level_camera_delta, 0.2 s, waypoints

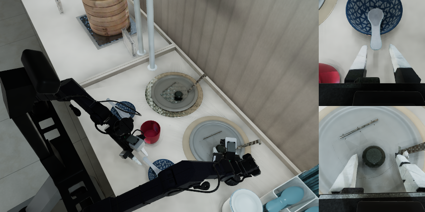R 270 885 386, 11 57 81, 99 -1 -13, 62. L -69 844 330, 63 62 -46, -59 0 -81, 36. Camera 920, 0 82 57, 100 1 0

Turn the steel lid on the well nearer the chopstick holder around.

R498515509500499501498 L481476520500499499503
